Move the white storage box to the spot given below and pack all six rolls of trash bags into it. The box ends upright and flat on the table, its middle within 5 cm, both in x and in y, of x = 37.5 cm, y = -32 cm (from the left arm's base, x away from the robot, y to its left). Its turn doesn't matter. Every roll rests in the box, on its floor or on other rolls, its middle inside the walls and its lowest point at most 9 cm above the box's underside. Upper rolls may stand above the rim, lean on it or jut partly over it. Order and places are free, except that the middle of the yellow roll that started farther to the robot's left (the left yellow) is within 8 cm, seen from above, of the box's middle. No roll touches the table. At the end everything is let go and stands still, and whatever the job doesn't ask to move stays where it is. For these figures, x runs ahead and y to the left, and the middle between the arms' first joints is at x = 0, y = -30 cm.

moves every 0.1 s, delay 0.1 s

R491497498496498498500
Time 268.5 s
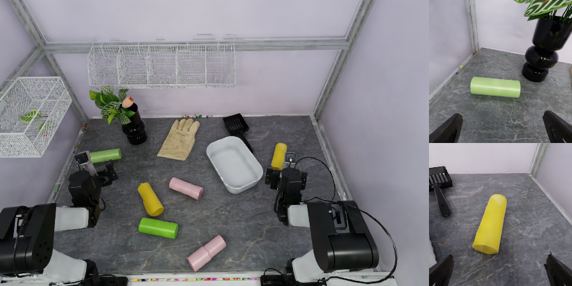C551 R565689378519540590598497480092 L388683378477527594596492526092

R482494497492496496500
R474489496489494494500
R473484497488493492500
R473489494485493491500
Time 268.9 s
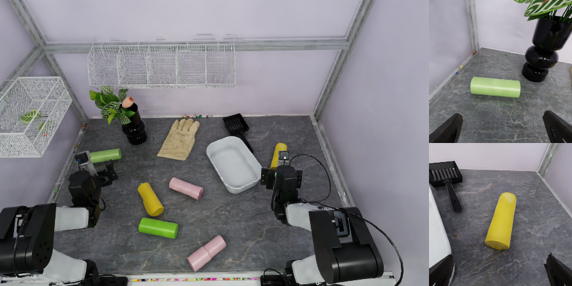C551 R557685378514544588599493488092 L388683378477527594596492526092

R473495490482493490500
R472496488481492489500
R471494487481491488500
R469492486481490488500
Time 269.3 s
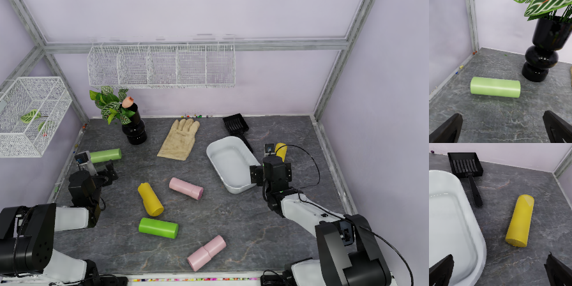C551 R545681377509556582599485500092 L388683378477527594596492526092

R467492485480488488500
R465496484479487488495
R464502483478486488495
R478509484482490489500
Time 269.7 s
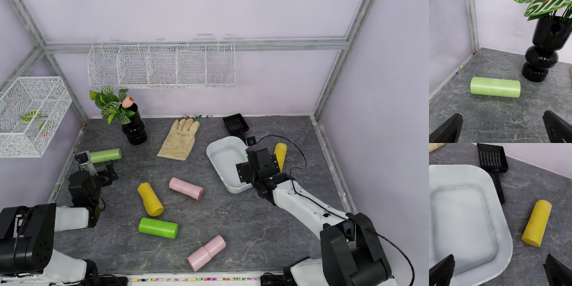C551 R531676375502567574596478517088 L388683378477527594596492526092

R477512483482488490500
R472511484482486491500
R475506489486488493500
R470505488486486494500
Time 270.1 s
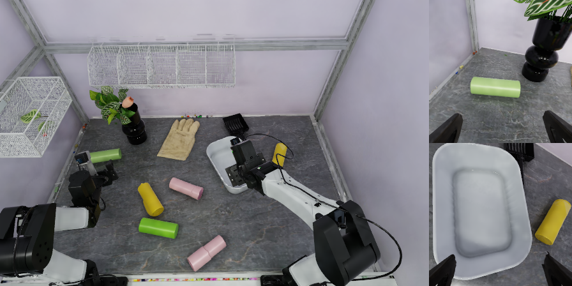C551 R522678373499578563591475533088 L388683378477527594596492526092

R469507486485484494500
R473506489487487495500
R470507488487484496500
R468507486485483496500
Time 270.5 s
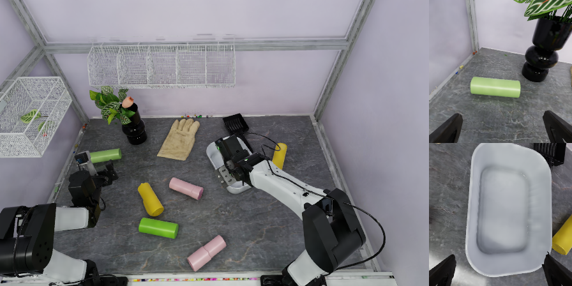C551 R514679371494584554585476547088 L388683378477527594596492526092

R473505489488485497500
R469505488488483497495
R467507485486481497495
R472505488489485497500
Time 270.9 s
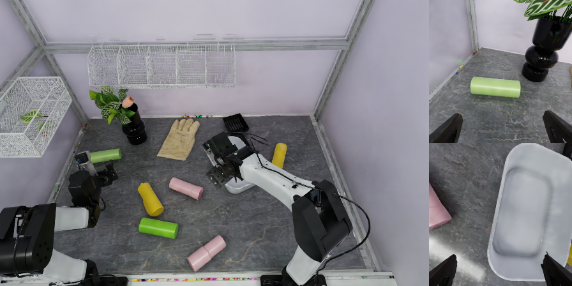C551 R502680369487590542575481563083 L388683378477527594596492526092

R469506486488483498500
R468507483486481498500
R473505488489484499500
R472506486489483500500
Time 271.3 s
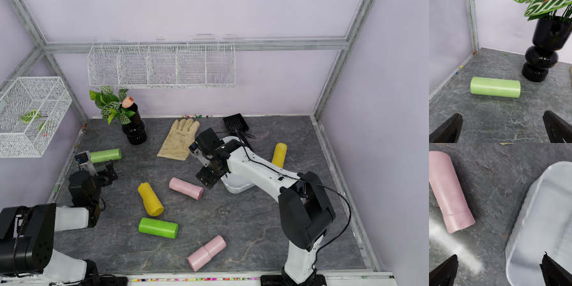C551 R493681368482592533566486574083 L388683378477527594596492526092

R476506484489484499500
R473504486490484500500
R480504487492487500500
R485505487492489499500
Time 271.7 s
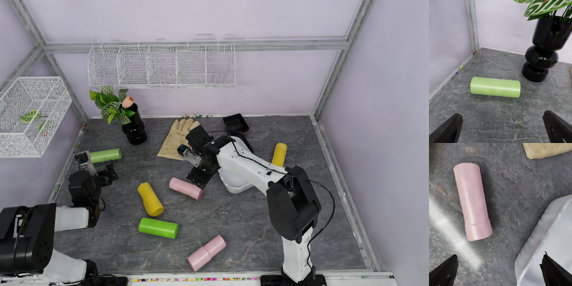C551 R485682366477594524556492583083 L388683378477527594596492526092

R487505488492490499500
R486504490493490500500
R488504489494491500500
R489504489494491499500
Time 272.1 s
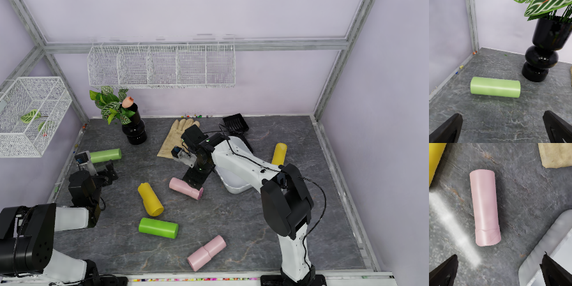C551 R482683365474595519550496587083 L388683378477527594596492526092

R489503490494492499500
R489503491494492500500
R491504490494493499500
R494504491495494499500
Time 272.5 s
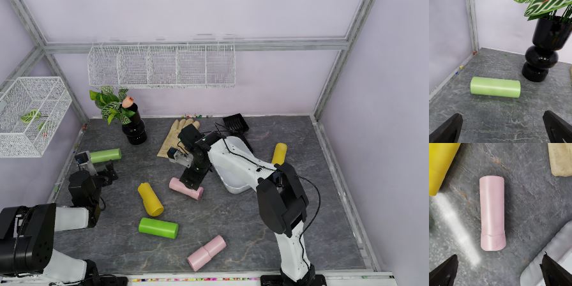C551 R478683365472595515545499589083 L388683378477527594596492526092

R496503492496495499500
R498503492496496499500
R499503492496497499500
R499503493496498499500
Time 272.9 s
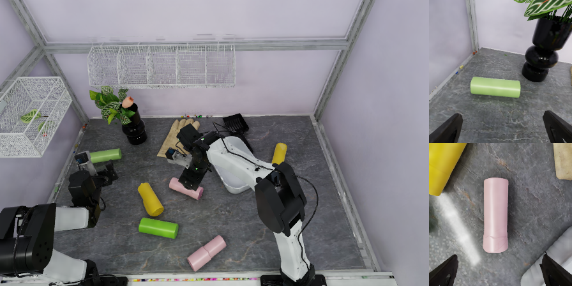C551 R478683365472595514543500590083 L388683378477527594596492526092

R499503493497498498500
R499503493497498498500
R499503494497498498500
R500503494497498498500
R500503494497498498500
R500503494497498498500
R500503494497498498500
R500503494497498498500
R500503495497498499500
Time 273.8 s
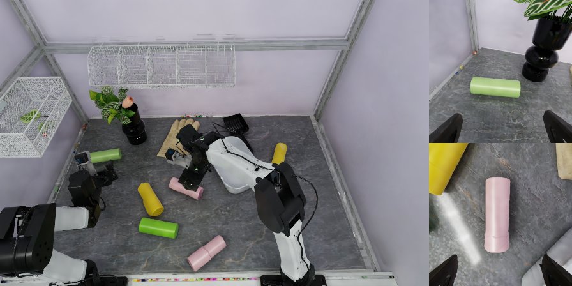C551 R478683364472595513542500591083 L388683378477527593596492526092

R499502496
R499500498
hold
hold
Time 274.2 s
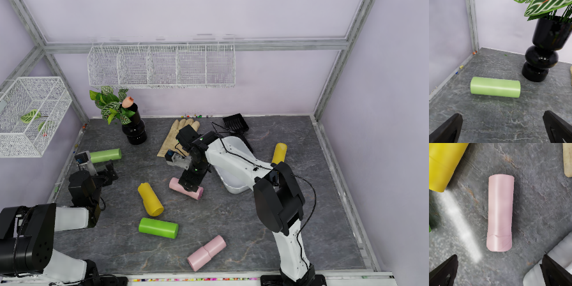C551 R477683363473596511541501591083 L388683378477527593596492526092

hold
hold
R494514502500501500500
R489528506500503500500
R489529506500503500500
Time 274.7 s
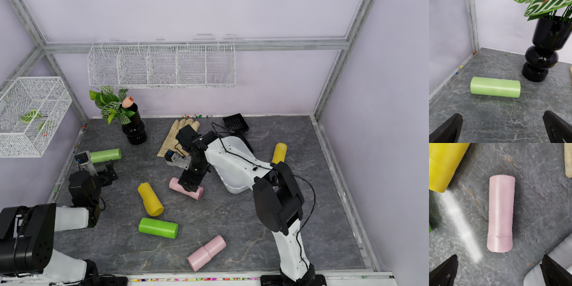C551 R476686363473596510541502591083 L388683378477527593596492526092

R488535507500504500500
R489538508501504500500
R491529507502504501500
R492530506502503500500
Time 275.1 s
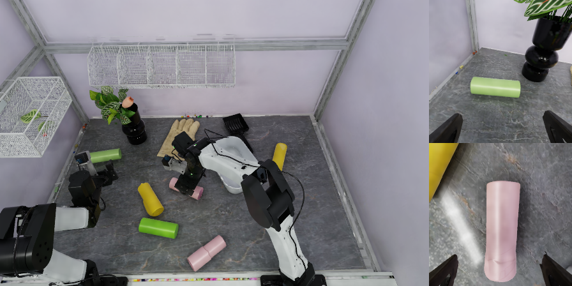C551 R472697364473596509542503591083 L388683378477527593596492526092

R492529507502503501500
R492529508502503501500
R494530506502503500500
R497523505501503500500
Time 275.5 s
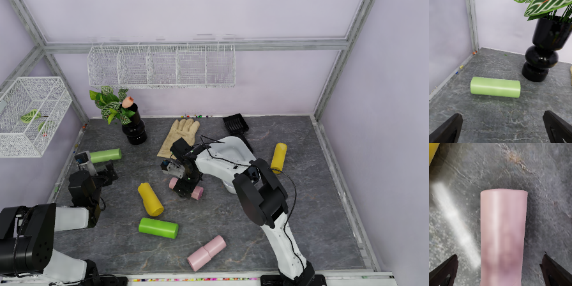C551 R470705366473596509542503591083 L388683378477527593596492526092

R497517504502503500500
R499510504502503500460
R501507502502503500460
R502507501501502499460
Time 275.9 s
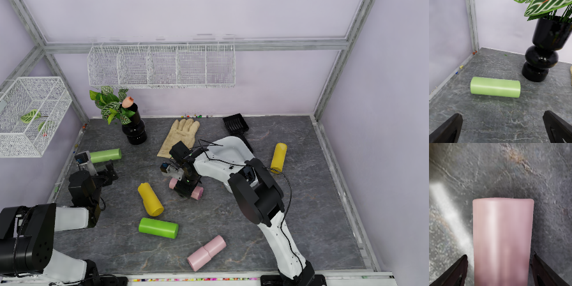C551 R469707367472595510542503590044 L388683378477527593596492526092

R503507500500502499460
R503507500500502499461
R503507500500502499462
R503507500500502499462
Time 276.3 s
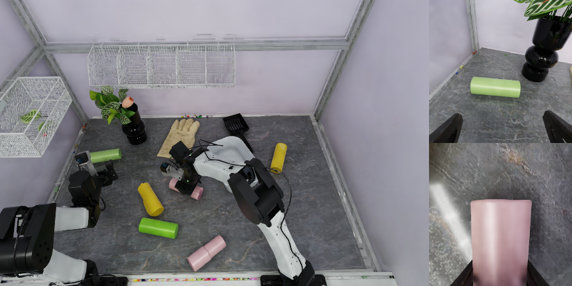C551 R468707367472595511543503590039 L388683378477527593596492526092

R503507500501502499462
R503491500
R503476500
R503455499
R502435500
R503422504503499501490
